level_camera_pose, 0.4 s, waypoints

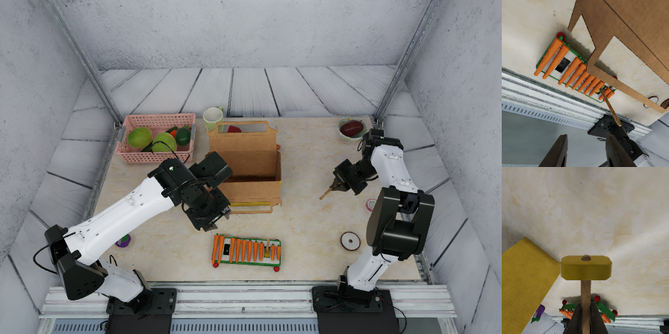R 257 817 462, -44 89 8, 58 35 -73, 7. L -95 722 306, 28 96 0, 77 -22 60, 35. Camera 950, -1 83 55, 100 2 0
R564704366456589508558535427007 L476681327528596500577478560035

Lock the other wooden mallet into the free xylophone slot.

R544699348434575494534522408000 L495675329524591534584463540036
